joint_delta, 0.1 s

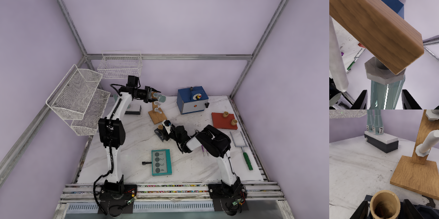R joints 41 126 51 62 -9 -1, 381 67 53, 63 75 -22, 77 -64 0, 47. L joints -8 125 122 -45 62 -83, 501 84 257, 19 -92 -35, 65 -15 75, 42. Camera -120 54 882, 63 -1 -78, -1 -100 1

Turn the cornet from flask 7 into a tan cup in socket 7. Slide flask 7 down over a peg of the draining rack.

R499490498492499500507 L504501509481500513510
